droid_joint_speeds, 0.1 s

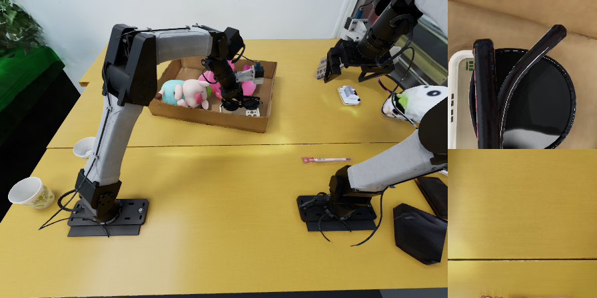R joints -5 76 84 -80 -1 -5, 268 -328 236, 32 0 -95, 0 -100 0, 92. L joints -39 133 117 -56 21 46, 369 -67 76, 0 -46 -89, -100 -2 2, 33. Camera -198 3 551, 60 -1 -80, -2 -100 0

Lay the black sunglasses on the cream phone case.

[0.00, 0.00, 0.00, 0.00, 0.00, 0.00, 0.02, 0.09, 0.31, 0.17, 0.13, 0.05, 0.13, 0.89]
